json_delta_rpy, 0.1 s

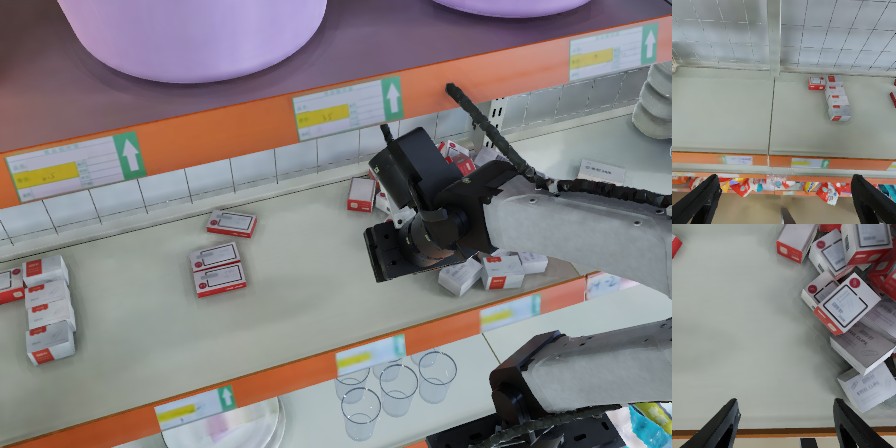R 244 -254 92, 52 -1 -85, -3 -100 -1, 68. L 109 354 239, 85 0 -53, 2 -100 4, 93. Camera -244 3 737, 64 -22 -73, -33 -94 0

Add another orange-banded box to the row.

{"right": {"position": {"x": -6.9, "y": -24.5, "z": -3.6}, "rotation": {"roll": -0.1, "pitch": -1.0, "yaw": -2.2}, "grip": 0.74}}
